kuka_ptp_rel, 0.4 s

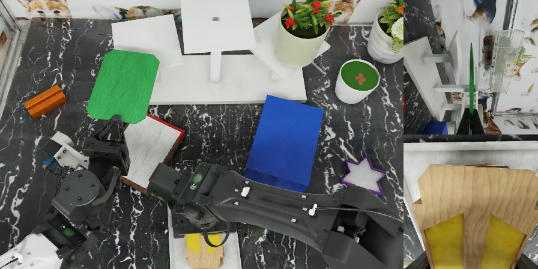R joints 63 110 78 -57 0 57, 161 12 39, 0 1 -100, 10 -100 -1, 77. L joints -37 62 18 42 -31 -90, 316 180 212, 100 -9 -4, 4 -4 100, 3. Camera -17 6 836, 44 1 -90, 2 -100 -1

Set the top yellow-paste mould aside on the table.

R: PTP_REL {A1 -3.02, A2 -5.02, A3 -1.72, A4 -3.30, A5 -0.11, A6 -2.96}
R: GRIP(59.8)
L: GRIP(0.0)
